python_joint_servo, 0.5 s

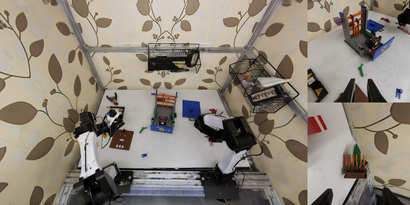R joints 15 105 56 -80 52 55, 208 -387 94, -18 -86 -48, -24 -43 87, 69. L joints 27 61 53 -60 62 65, 247 265 242, 57 -70 -43, -78 -63 0, 20. Camera -127 70 889, 63 1 -78, 1 -100 -1
right.servo_j([0.262, 1.838, 0.970, -1.399, 0.909, 0.962])
right.gripper.move(0.069)
left.servo_j([0.467, 1.058, 0.924, -1.043, 1.079, 1.131])
left.gripper.move(0.020)

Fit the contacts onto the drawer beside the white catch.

right.servo_j([0.199, 1.948, 0.886, -1.301, 0.983, 0.920])
right.gripper.move(0.070)
